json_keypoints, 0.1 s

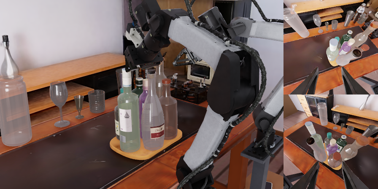R 290 -55 328, 72 43 -54, 51 -86 0, 54. L 300 153 345, 71 -22 -67, -29 -96 1, 54. Camera -349 820 594, 64 -69 -34, -73 -68 -1
{"right": {"points": [203.4, -106.2, 392.7, 271.3, -22.9, 327.9, 309.1, -86.3, 328.0]}, "left": {"points": [214.9, 179.6, 425.3, 289.4, 117.9, 345.2, 310.6, 188.7, 344.5]}}

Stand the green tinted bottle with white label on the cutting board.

{"right": {"points": [203.4, -106.2, 392.8, 271.3, -22.8, 327.9, 309.2, -86.3, 328.0]}, "left": {"points": [204.4, 174.8, 443.7, 277.0, 111.8, 362.9, 299.8, 182.2, 362.3]}}
